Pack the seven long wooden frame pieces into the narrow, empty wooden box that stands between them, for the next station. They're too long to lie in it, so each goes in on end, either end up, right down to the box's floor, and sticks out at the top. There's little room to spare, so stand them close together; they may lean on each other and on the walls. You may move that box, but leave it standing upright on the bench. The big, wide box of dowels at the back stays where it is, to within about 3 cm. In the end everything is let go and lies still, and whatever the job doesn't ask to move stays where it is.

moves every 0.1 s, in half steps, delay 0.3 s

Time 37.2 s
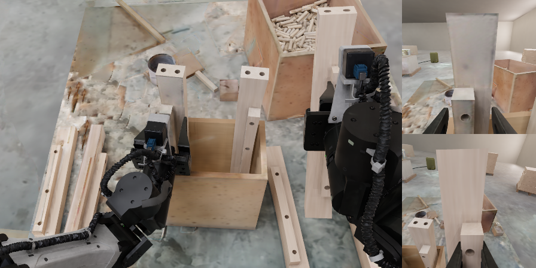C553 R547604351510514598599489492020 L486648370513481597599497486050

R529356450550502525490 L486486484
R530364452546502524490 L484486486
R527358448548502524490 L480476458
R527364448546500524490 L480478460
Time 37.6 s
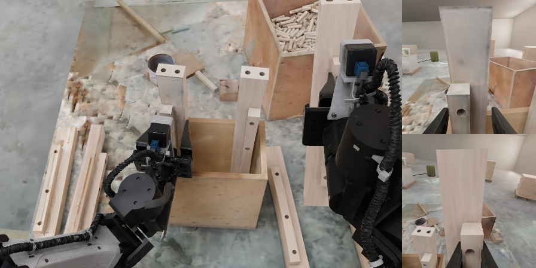C553 R546599350510507599599489490020 L487649370513482598599499486050

R527358446548500526490 L475470439
R531362447546500526490 L476476457
R533368449544500526490 L478486471
R533374449542500527490 L466490474494496499500
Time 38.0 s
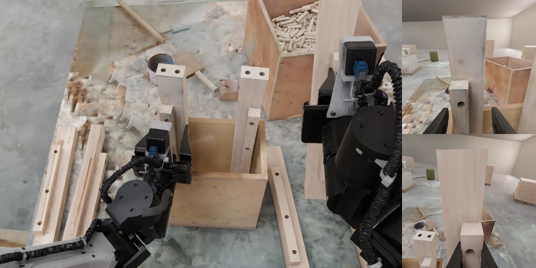C553 R545596349510503599599488490020 L487646364514482597599498485050

R534380451540500527490 L455494466486496502500
R534382451540500527490 L433496469474496500500
R532384451538498527490 L419502481466496499500
R530392454536498525490 L409526496452496503500
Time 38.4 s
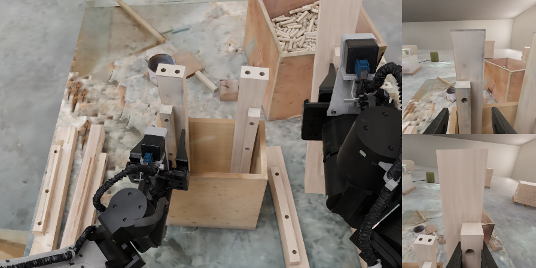C553 R545594349511500599599488489020 L485645361514483598599499486050

R523412464529500522490 L406538507444496506500
R512448482520500515490 L412534504442500504500
R496482503509498507490 L417532497442504502500
R488506514 L419538495440504502500
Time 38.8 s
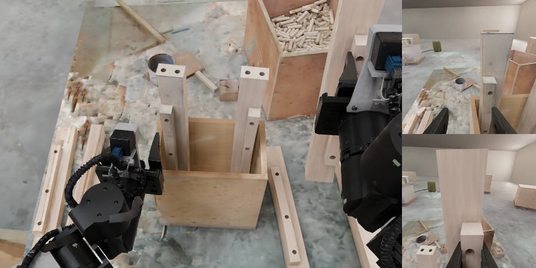C553 R549584344511491599599496488020 L472643358510497599599498490050

R484514516 L420540493439506500500
R484516516 L429542496439506498500
R486516514 L437544500439506498500
R487514512 L453552512439506498500
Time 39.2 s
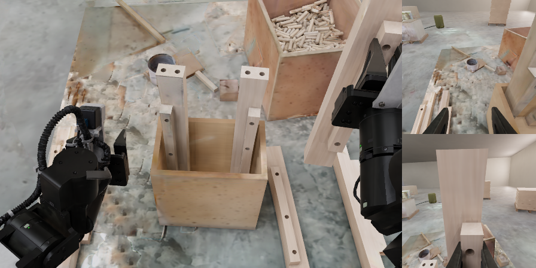C553 R552577341513484598599503487020 L456647361505527596600500494050

R491512507 L462562519439506498500
R493510505 L469566526441506498500
R495510505 L472562530445506497500
R496506503 L477556536447504499500
